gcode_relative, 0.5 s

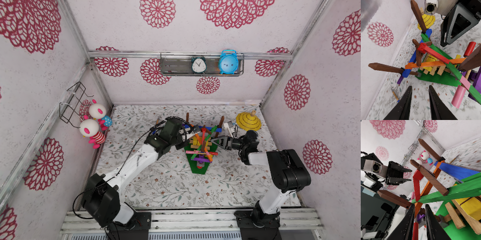R 339 -109 178, 18 98 -2, 61 -12 -79, 21. L 346 29 223, 56 -54 -63, -83 -36 -42, 33. Camera -93 83 909, 62 -3 -79, -2 -100 2

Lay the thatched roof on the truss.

T1 G91 G1 X0.0 Y-0.7 Z0.5 A0.1 B-0.1 C-0.3 S21.2
T2 G91 G1 X0.0 Y0.0 Z0.0 A0.0 B0.0 C0.0 S33.9
